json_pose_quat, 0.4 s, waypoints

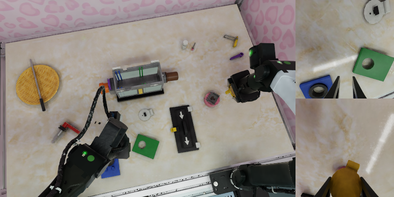R 311 -366 75, 12 5 -99, -98 -13 -12, 45. L 207 83 67, 16 -26 -95, -23 -95 22, 20. Camera 156 3 767, 27 -6 -96, -21 -98 0
{"right": {"position": [0.311, -0.366, 0.075], "rotation": [0.057, -0.753, 0.655, -0.030], "gripper": 0.045}, "left": {"position": [0.207, 0.083, 0.067], "rotation": [0.124, 0.982, -0.104, 0.094], "gripper": 0.020}}

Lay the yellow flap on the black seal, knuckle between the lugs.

{"right": {"position": [0.311, -0.291, 0.105], "rotation": [0.148, -0.760, 0.629, 0.071], "gripper": 0.033}, "left": {"position": [0.234, 0.040, 0.087], "rotation": [0.198, 0.944, -0.211, 0.160], "gripper": 0.018}}
